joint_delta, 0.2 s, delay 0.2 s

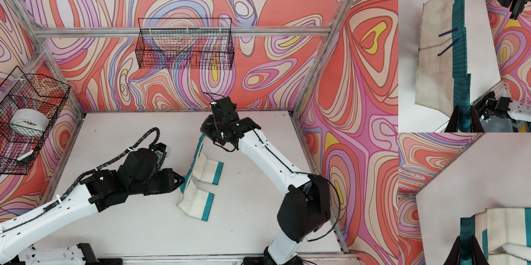R joints 27 97 90 -39 0 56, 417 -91 243, 61 33 -72, -27 -77 -58, 11. L joints -52 70 61 -31 7 -51, 212 4 241, 38 -68 -63, -22 -73 65, 12. Camera -123 -55 887, 63 0 -77, -1 -100 0

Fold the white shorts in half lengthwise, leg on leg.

R558590497589561541489 L618455369571590595488
